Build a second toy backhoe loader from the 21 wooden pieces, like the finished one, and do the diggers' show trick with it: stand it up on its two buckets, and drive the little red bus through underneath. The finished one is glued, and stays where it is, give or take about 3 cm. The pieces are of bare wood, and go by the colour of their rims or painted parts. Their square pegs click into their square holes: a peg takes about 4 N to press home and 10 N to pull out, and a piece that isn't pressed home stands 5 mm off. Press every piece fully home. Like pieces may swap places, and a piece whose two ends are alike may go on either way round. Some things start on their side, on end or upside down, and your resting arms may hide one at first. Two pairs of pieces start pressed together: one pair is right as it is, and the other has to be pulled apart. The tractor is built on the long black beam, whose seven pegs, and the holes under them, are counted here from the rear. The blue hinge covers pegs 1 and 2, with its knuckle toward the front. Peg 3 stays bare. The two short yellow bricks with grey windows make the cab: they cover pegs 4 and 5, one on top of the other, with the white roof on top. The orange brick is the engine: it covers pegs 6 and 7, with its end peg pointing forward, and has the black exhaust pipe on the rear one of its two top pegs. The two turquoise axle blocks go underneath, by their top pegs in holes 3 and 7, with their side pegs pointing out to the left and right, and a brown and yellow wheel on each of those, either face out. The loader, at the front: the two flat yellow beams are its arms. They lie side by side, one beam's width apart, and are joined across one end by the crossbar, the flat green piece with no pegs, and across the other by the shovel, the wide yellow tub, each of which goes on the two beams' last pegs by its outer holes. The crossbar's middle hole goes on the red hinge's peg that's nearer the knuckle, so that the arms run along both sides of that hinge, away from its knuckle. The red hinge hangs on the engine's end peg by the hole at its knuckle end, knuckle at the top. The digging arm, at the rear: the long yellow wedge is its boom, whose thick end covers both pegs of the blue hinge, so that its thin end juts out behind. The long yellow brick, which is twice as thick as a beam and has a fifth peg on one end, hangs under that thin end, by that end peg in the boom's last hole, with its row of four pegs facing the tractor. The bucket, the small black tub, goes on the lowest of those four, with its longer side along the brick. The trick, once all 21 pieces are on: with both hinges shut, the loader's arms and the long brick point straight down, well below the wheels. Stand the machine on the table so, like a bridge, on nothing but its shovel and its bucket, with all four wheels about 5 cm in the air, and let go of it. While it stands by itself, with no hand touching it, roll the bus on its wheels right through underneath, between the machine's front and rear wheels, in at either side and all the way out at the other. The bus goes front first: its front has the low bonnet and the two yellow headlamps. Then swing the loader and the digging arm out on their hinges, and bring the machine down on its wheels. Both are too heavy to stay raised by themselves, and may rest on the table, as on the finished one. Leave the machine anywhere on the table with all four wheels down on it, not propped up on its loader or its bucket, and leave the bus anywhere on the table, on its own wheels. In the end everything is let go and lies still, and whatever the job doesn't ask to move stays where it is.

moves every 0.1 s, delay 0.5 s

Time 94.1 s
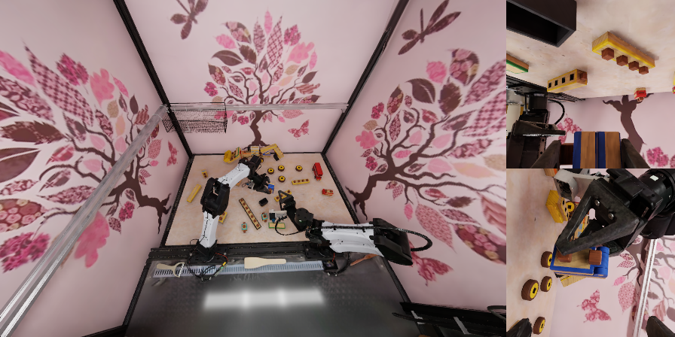C551 R534680345462513591482402506085 L526686360571567479532496595042

L510488494496502493490
L508489496497501494490
L506492499498501496490
L504493500499500497490
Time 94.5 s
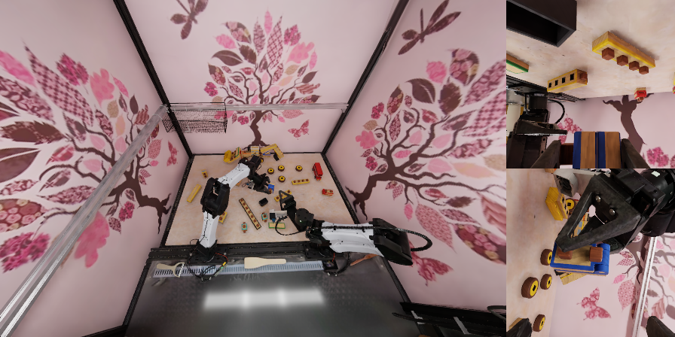C551 R534679346462512592482402506085 L526685360571567479532496595042

L504494501
L503496500
L503496500
L503496500
